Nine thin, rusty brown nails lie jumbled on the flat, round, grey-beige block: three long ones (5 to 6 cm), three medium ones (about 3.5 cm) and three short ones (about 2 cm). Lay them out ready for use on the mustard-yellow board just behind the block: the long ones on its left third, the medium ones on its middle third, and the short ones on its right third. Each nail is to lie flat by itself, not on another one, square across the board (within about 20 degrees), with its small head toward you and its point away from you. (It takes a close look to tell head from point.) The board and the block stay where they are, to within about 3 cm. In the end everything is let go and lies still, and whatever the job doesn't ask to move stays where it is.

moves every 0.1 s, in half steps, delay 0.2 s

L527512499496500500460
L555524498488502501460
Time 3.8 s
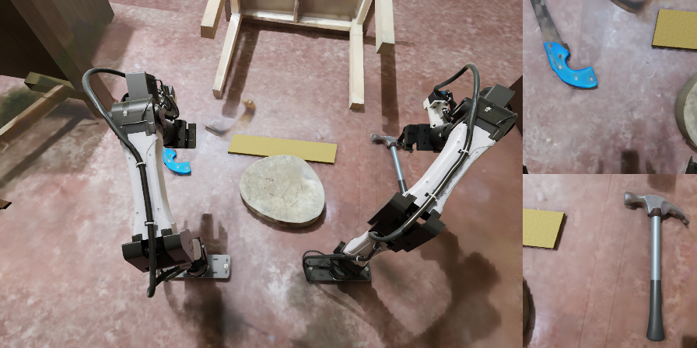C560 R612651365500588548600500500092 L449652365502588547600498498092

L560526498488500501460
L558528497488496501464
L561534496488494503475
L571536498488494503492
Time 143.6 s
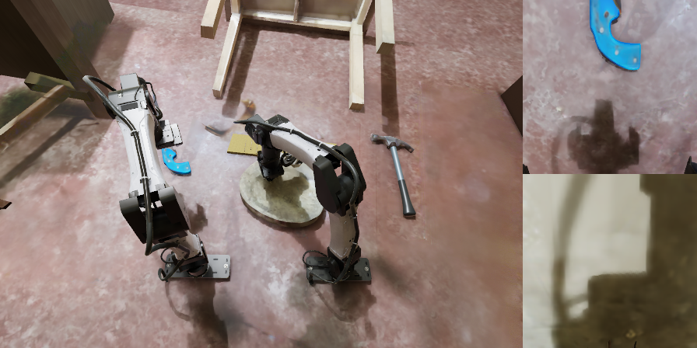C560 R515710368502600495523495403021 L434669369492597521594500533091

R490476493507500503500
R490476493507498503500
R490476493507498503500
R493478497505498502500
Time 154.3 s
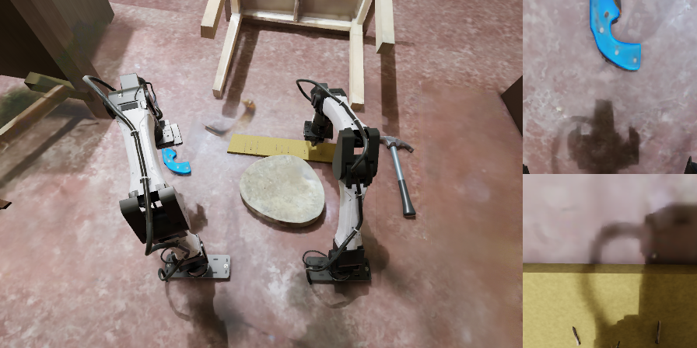C560 R558715406500600503600500491002 L434669369492597521594501533091

R510552487487498501499
R510552487487500501499
R510546487488500501499
R504528491493500501499
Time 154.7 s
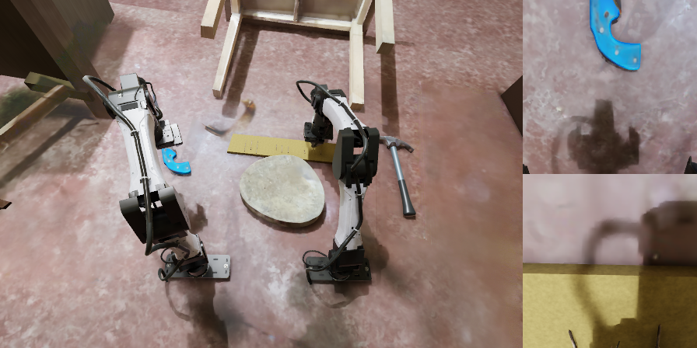C560 R558718406500600500600500492002 L434669369492597521594501533091

R499510497
hold
hold
hold
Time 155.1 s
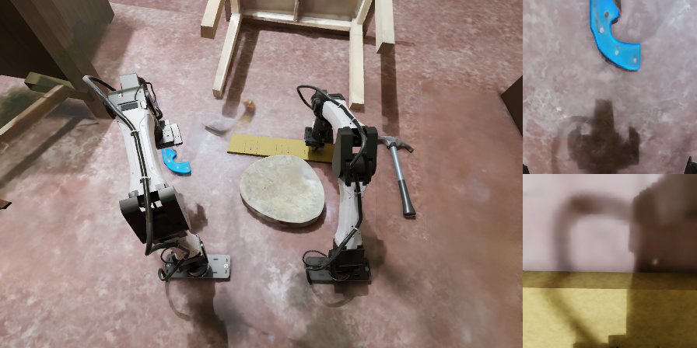C560 R559722405501600497600499492002 L434669369492597521594501533091

R497500501499500502517
R497500501499500502517
R497500501500500500511
R496500500
R496500500
hold
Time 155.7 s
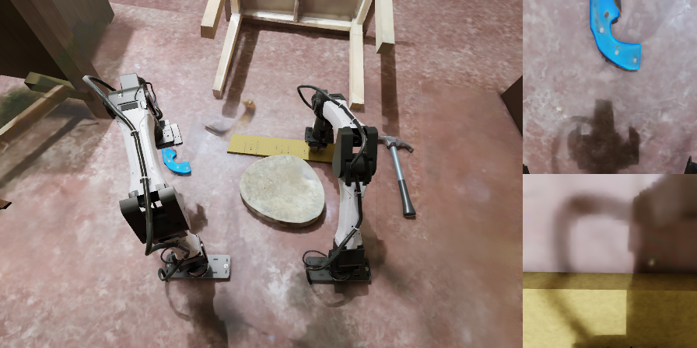C560 R560722405501600497600499492017 L434669369492597521594501533091

R497488503
R498476505
R495458502504500502500
R491440500508500501500
R478410486518500499500
R466378474527500499500
R447352452537500496500
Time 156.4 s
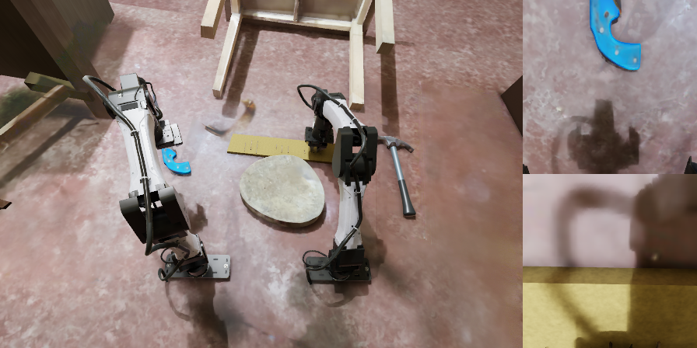C560 R559721403500600495600500492017 L434669369492597521594501533091

R436346448543502497500
R438366442542504494540
R448388440537508495540
R461410445534510493540
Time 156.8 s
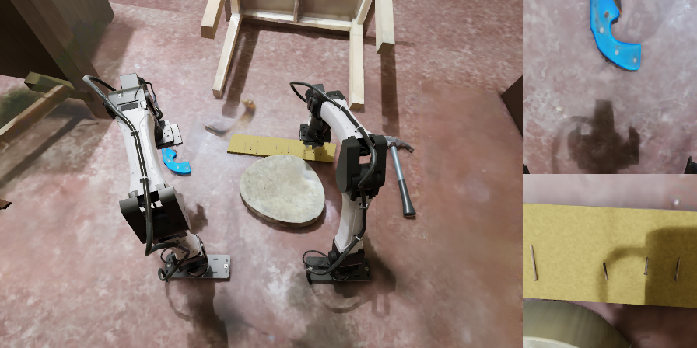C560 R547699394499599515600502496047 L434669369492597521594501533091

R467420451531510494535
R477428459529510493524
R481434463528510495507
R494448478522510494500
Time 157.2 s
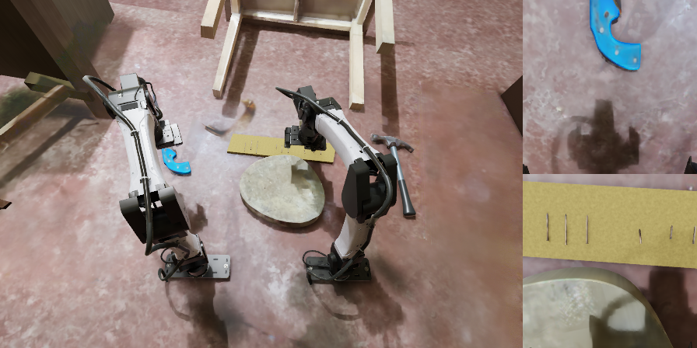C560 R540691387500597525600501496091 L434669369492597521594501533091

R504460486517510497500
R511470494512510497500
R511474494511506496500
R509470495510506498500
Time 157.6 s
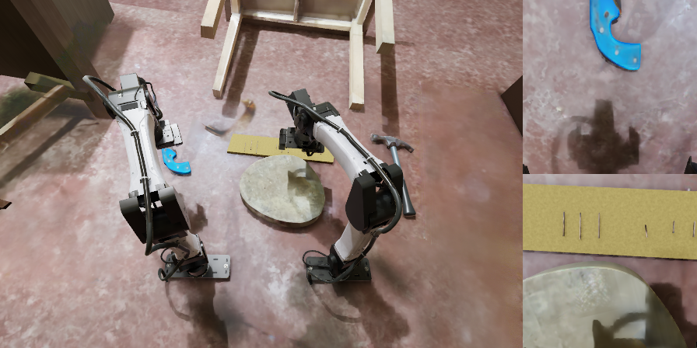C560 R538688385502595530600500494091 L434669369492597521594501533091

R509470495510504498500
R506474496510504498500
R504482495505502498500
R502496496
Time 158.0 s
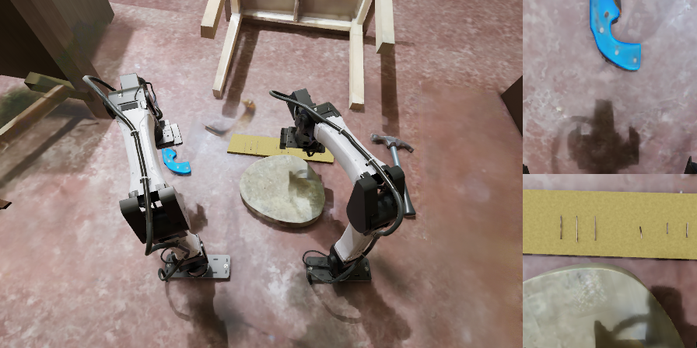C560 R539685385503594534600500492091 L434669369492597521594501533091

hold
R501504498
R501504498
R501504498
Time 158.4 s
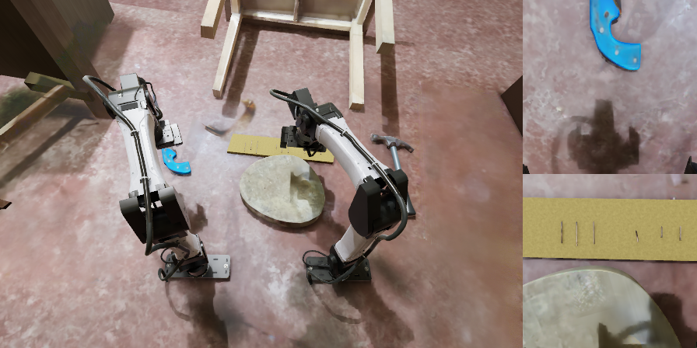C560 R539684384503593536600500491091 L434669369492597521594501533091

hold
hold
hold
hold
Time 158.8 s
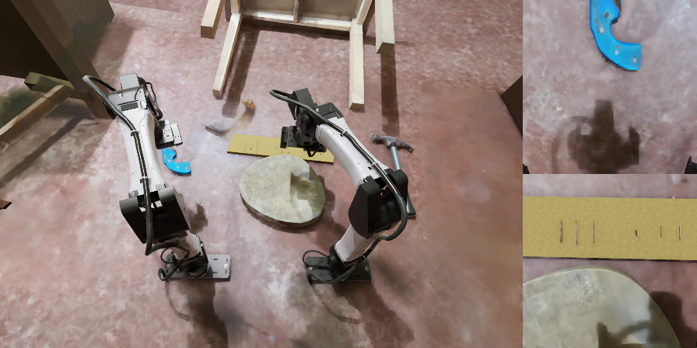C560 R539684384504594535600499491091 L434669369492597521594501533091

hold
hold
hold
hold
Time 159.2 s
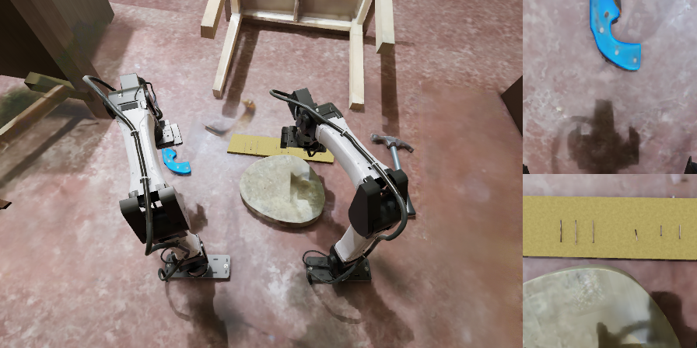C560 R539684384504594535600499491091 L434669369492597521594501533091

hold
hold
hold
hold
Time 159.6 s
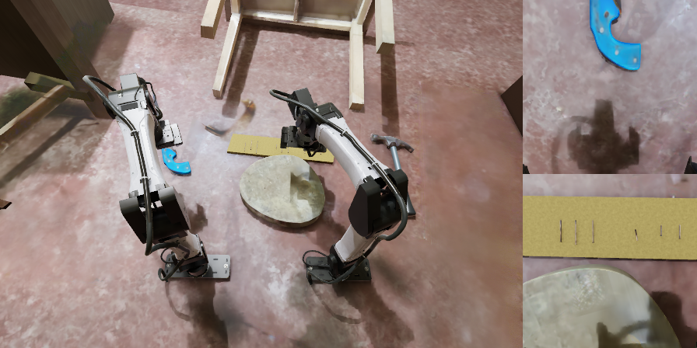C560 R539684384504594535600499491091 L434669369492597521594501533091

done
